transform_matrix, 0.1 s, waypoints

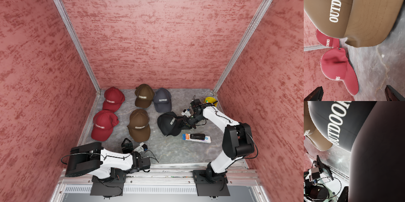R 274 -142 127, -12 61 -78, -12 -79 -60, 6. L 172 211 79, 85 29 -44, -41 -15 -90, 80. Camera -117 60 890, 63 -1 -77, 1 -100 1
right matrix: 0.986 -0.118 -0.118 0.274 -0.021 -0.792 0.610 -0.142 -0.165 -0.599 -0.784 0.127; gripper: 0.006
left matrix: 0.327 -0.409 0.852 0.172 -0.945 -0.154 0.289 0.211 0.012 -0.899 -0.437 0.079; gripper: 0.080

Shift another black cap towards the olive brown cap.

right matrix: 0.988 -0.103 -0.114 0.269 -0.013 -0.795 0.607 -0.144 -0.153 -0.598 -0.787 0.156; gripper: 0.000
left matrix: 0.330 -0.414 0.848 0.172 -0.944 -0.148 0.295 0.211 0.004 -0.898 -0.440 0.079
